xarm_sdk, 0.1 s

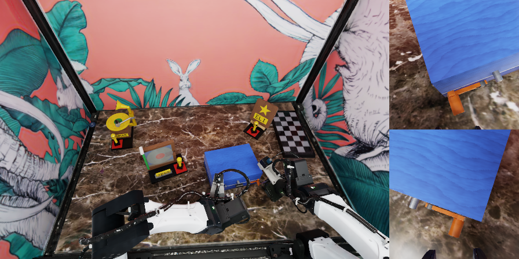R 234 -229 71, 50 27 -82, 48 -88 0, 27. L 199 -35 64, 69 -14 -71, -19 -98 0, 27. Camera -86 54 827, 63 -3 -78, -6 -100 -1
right.set_servo_cartesian([233.7, -229.1, 71.3, 179.9, -34.9, 28.9])
right.set_gripper_position(236)
left.set_servo_cartesian([199.0, -34.8, 64.4, 179.9, -44.6, -11.0])
left.set_gripper_position(237)

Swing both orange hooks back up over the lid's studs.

right.set_servo_cartesian([242.5, -226.0, 63.6, 179.7, -36.0, 28.6])
right.set_gripper_position(234)
left.set_servo_cartesian([206.5, -38.2, 58.5, 178.9, -45.2, -10.3])
left.set_gripper_position(226)
